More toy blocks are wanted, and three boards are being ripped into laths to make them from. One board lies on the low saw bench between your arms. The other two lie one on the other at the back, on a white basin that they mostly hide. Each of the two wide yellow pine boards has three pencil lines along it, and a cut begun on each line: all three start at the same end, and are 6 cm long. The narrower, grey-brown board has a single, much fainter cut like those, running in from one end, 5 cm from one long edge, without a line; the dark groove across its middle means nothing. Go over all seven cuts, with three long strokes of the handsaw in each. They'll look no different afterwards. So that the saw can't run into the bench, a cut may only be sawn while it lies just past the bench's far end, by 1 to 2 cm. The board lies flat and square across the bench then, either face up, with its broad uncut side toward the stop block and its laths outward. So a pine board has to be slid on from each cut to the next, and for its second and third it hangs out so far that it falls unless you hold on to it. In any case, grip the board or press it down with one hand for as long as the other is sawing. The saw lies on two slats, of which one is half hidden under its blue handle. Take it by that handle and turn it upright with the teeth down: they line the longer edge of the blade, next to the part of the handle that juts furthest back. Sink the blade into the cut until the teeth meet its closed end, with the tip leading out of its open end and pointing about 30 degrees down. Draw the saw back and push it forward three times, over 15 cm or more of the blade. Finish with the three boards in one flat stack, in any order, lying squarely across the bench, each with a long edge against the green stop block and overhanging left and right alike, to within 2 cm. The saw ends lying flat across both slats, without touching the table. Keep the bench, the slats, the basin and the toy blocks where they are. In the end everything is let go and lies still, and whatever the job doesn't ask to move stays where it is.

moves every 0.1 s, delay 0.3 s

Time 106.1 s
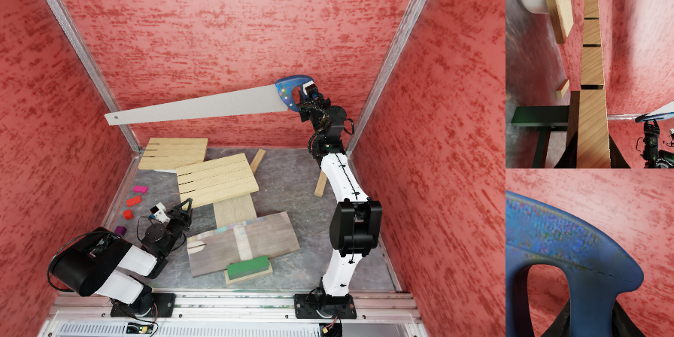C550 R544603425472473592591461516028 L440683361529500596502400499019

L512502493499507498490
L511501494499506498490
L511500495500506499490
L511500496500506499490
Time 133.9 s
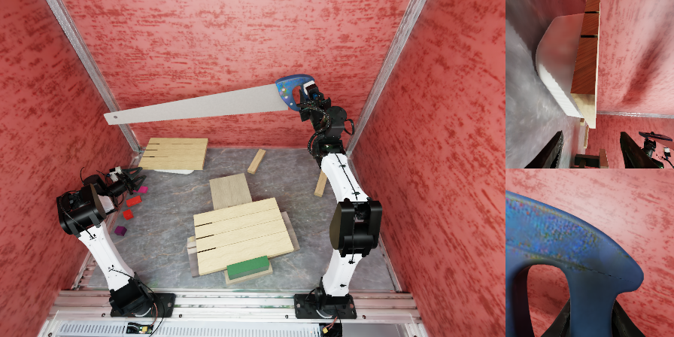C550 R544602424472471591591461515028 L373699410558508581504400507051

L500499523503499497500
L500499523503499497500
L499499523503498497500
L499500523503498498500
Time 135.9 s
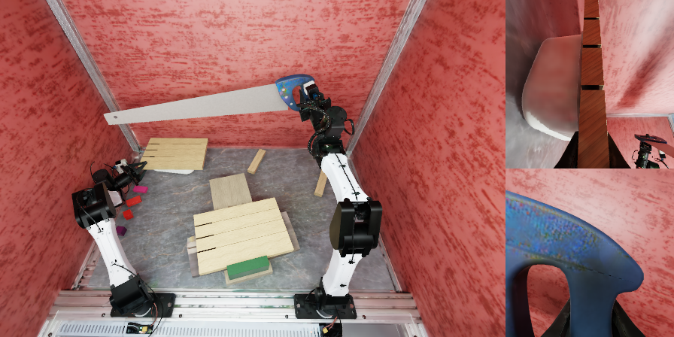C550 R544602424472471591591461515028 L373702423560500580499400500019

L499497501
L499497501
L498497500
L498497500
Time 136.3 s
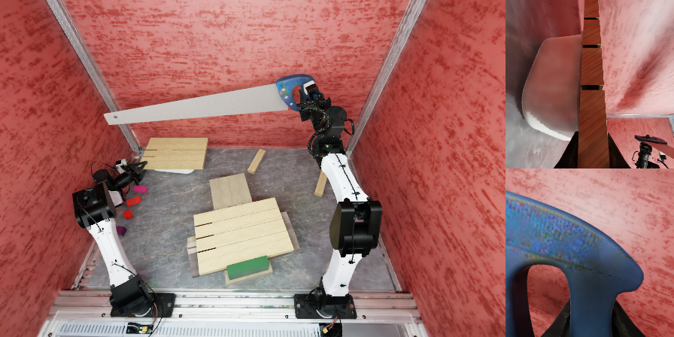C550 R544602424472471591591461515028 L373702424560499580499400500019

L499497500
L498497500
L498497500
L499497500
L499497500
L498484501504500502490
L497471502508500503490
L497464503509500504490
L498457503510500504490
L498445503510500504490
L499434502510500505490
L505418495511499505490
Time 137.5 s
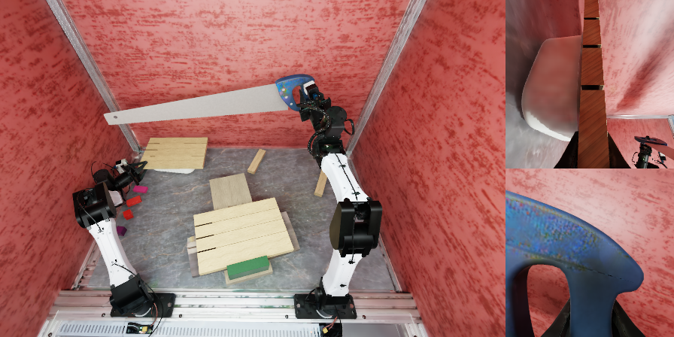C550 R544602424472471591591461515028 L373702424559499581499400500019

L512403488513498507490
L526396475516497508490
L538395466519498510490
L550403458520498510490
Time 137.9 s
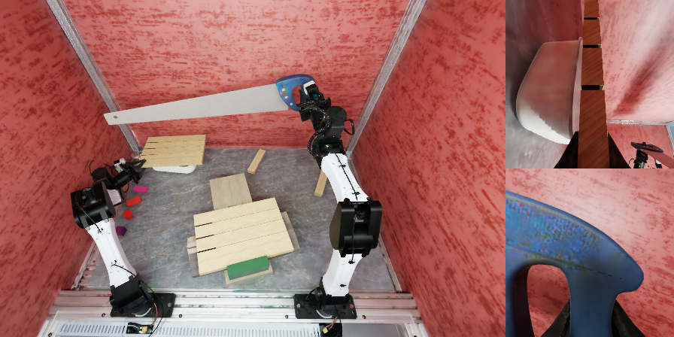C550 R544602424472471591591461515028 L372698424555501583496400504019

L557410455520499510490
L558419452522498510490
L556423451524497510490
L553430449526495509490
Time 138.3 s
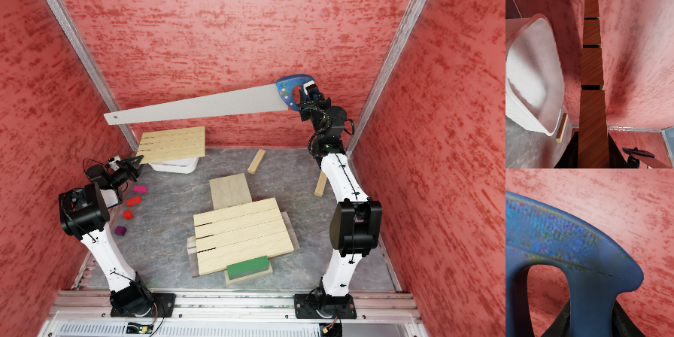C550 R544602424472471591591461515028 L381681414548502588495400505019

L551434449527493509490
L551436448528492508490
L550435449529492506490
L549430449531491505490
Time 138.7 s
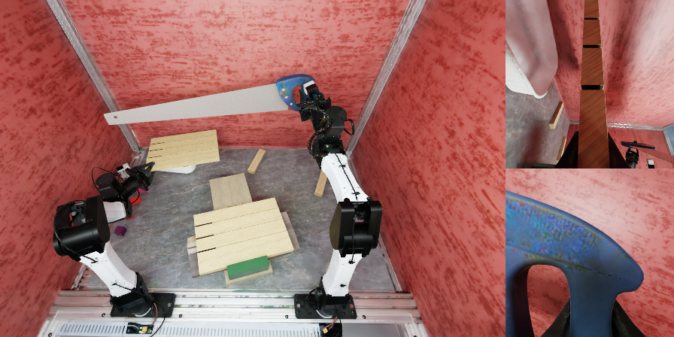C550 R544602424472471591591461515028 L399676398543504590495400507019

L547425449533491503490
L544419450536492500490
L541417452537493496490
L534422458537496493490
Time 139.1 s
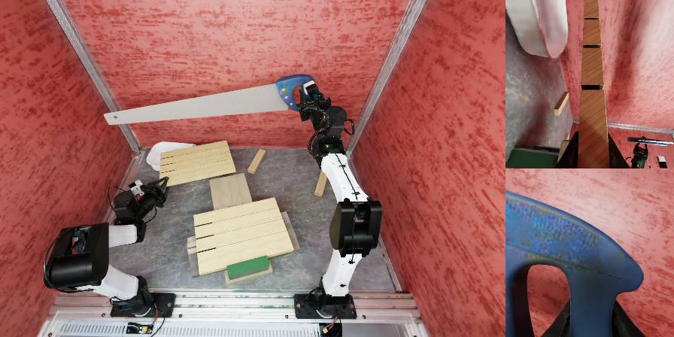C550 R544602424472471591591461515028 L417678380536508593496401510019

L528426462536498490490
R499500500501500497490 L519430470535499489490
R497501500502500493490 L514428475536499487490
R495502499504500487490 L511431484534500487490
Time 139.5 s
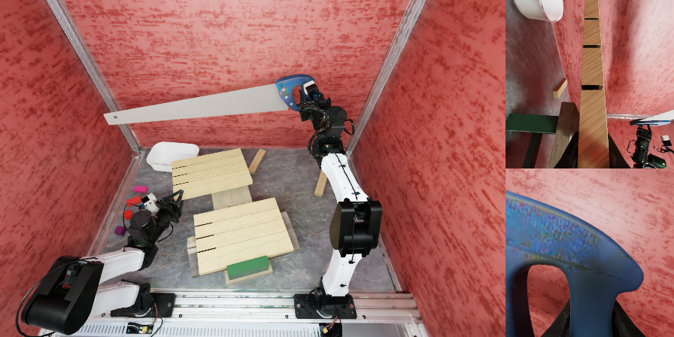C550 R544602424472471591591461515028 L434678365536505593498400506019

R493503499505500482490 L512442489529502489490
R492505499506500478490 L510445492526503490490
R492507499506500475490 L509449493524504492490
R492508499506500475490 L509461494519505495490
